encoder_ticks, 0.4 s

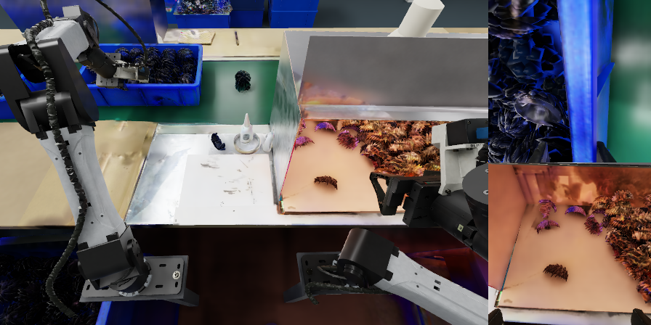R joints 54 8 52 -90 41 35, 108 -268 232, 84 4 -54, 3 -100 -1, 93. L joints 17 138 126 -49 11 109, 564 375 95, 50 -4 -87, -86 7 -50, 35. Camera -80 8 551, 57 -3 -82, -3 -100 1
2660,2143,2642,1026,2515,2447,93,2246,3620,3478,1486,2176,3292,35

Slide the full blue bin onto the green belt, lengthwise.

2660,2143,2642,1026,2515,2447,93,2268,3541,3468,1382,2163,3299,93
